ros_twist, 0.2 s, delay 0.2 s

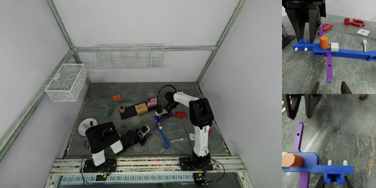R 302 -91 71, -37 62 -69, 87 50 -1, 26. L 187 -14 74, 48 -84 -27, -87 -50 1, 30. Camera -114 58 871, 64 -2 -77, -2 -100 1

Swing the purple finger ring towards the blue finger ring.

right_twist: {linear: {x: 0.000, y: 0.000, z: 0.000}, angular: {x: 0.00, y: 0.00, z: 0.00}}
right_gripper: {position: 0.014}
left_twist: {linear: {x: 0.013, y: -0.020, z: -0.003}, angular: {x: 0.00, y: 0.00, z: 0.00}}
left_gripper: {position: 0.031}
